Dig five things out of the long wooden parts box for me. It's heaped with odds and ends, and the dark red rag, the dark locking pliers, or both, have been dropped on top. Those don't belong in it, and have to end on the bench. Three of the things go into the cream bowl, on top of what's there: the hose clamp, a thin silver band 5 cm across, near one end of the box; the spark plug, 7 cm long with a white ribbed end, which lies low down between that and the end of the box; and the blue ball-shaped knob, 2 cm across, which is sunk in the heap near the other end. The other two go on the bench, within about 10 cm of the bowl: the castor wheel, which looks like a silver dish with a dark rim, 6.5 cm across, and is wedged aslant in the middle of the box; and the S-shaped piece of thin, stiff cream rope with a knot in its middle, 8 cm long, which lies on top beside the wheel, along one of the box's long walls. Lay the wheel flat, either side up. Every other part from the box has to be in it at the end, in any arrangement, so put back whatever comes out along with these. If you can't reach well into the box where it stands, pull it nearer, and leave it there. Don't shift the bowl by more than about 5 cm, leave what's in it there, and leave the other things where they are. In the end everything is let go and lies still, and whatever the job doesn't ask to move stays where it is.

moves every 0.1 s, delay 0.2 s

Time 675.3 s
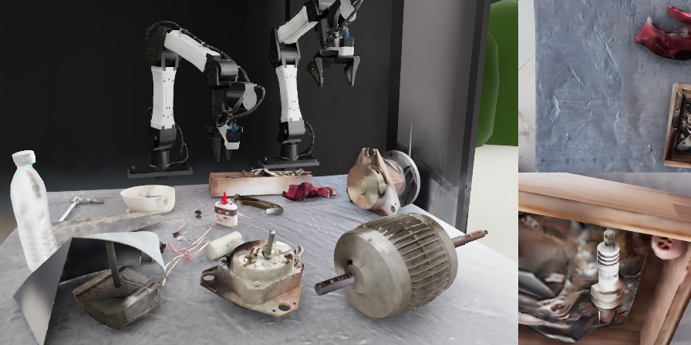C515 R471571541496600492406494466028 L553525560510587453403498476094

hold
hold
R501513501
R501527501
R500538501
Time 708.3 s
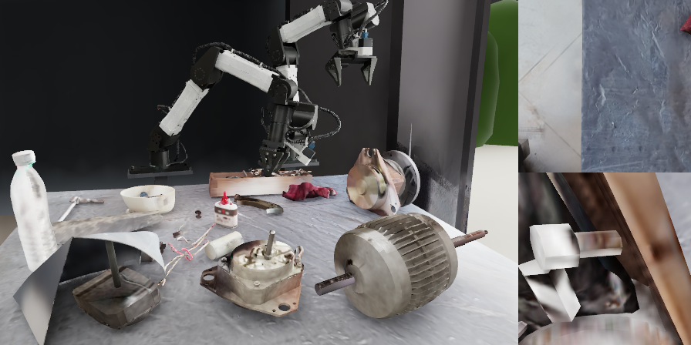C515 R509584545484596477476473407076 L568524569510587452403498476094

R500502503504498499500
R500502503504498499500
R500501504504499499500
R500501504503499499500
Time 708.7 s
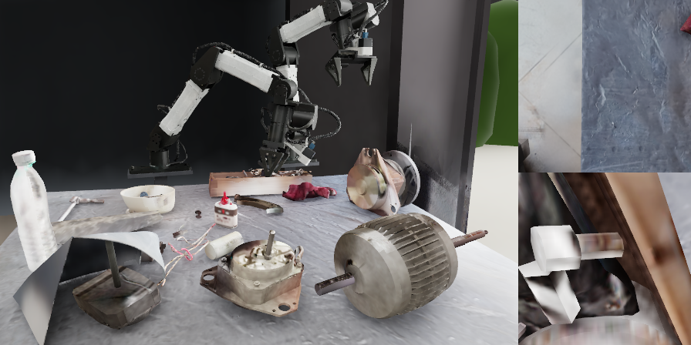C515 R509584545484596477477474406076 L568524569510587452403498476094

R501500504503499499500
R501501505503499499500
R501500504503499499500
R501501504
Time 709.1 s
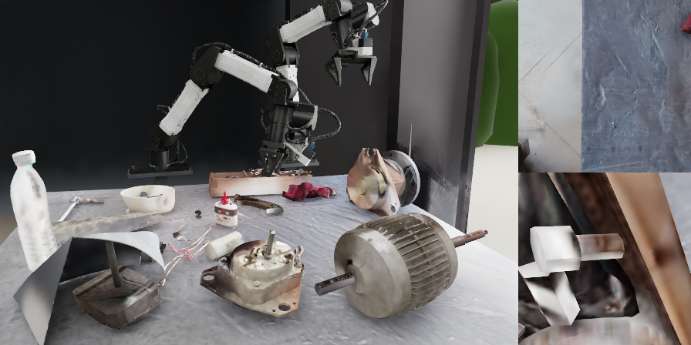C515 R509584545485596477477474406076 L568524569510587452403498476094

R500501504
R500500504502500500478
R500500504502500500478
R500501502500500501487
